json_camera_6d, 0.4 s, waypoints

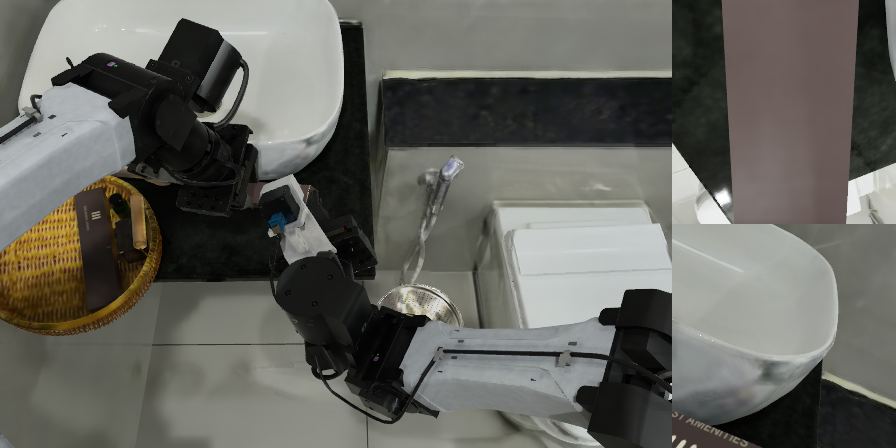R -23 -26 621, -12 -79 60, 91 -33 -25, 0. L -110 -40 662, 29 27 92, 21 -95 22, 27. Camera 701, 1 -49 -87
{"right": {"position": [-0.023, -0.026, 0.621], "rotation": [-0.392, -0.521, -0.758, 0.912, -0.330, -0.245], "gripper": 0.000}, "left": {"position": [-0.110, -0.040, 0.662], "rotation": [-0.934, -0.128, 0.333, 0.209, -0.953, 0.219], "gripper": 0.027}}

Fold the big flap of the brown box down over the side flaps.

{"right": {"position": [-0.019, -0.023, 0.618], "rotation": [-0.396, -0.520, -0.757, 0.908, -0.342, -0.240], "gripper": 0.000}, "left": {"position": [-0.110, -0.040, 0.662], "rotation": [-0.934, -0.128, 0.333, 0.209, -0.953, 0.219], "gripper": 0.025}}
